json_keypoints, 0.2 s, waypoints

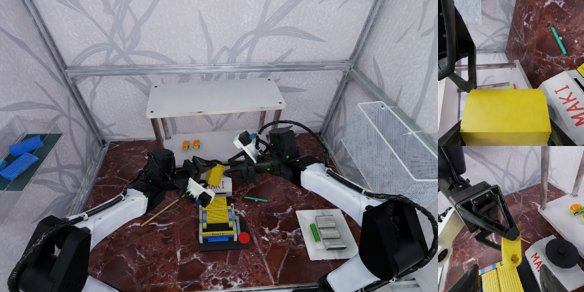R 340 -39 256, 22 91 -35, 93 -31 -21, 59. L 347 29 219, 41 -84 -34, -23 27 -94, 76. Camera -116 22 828, 70 -4 -72, -6 -100 0
{"right": {"points": [313.7, -148.2, 297.8, 303.9, -26.8, 264.5, 377.0, -50.9, 248.1]}, "left": {"points": [296.8, 129.7, 260.2, 335.7, 41.7, 174.0, 357.4, 15.6, 263.7]}}

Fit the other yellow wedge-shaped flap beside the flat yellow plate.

{"right": {"points": [313.9, -148.1, 298.4, 303.1, -26.7, 264.4, 377.7, -51.0, 248.2]}, "left": {"points": [298.2, 124.5, 282.1, 342.1, 30.9, 207.6, 354.1, 10.2, 290.1]}}
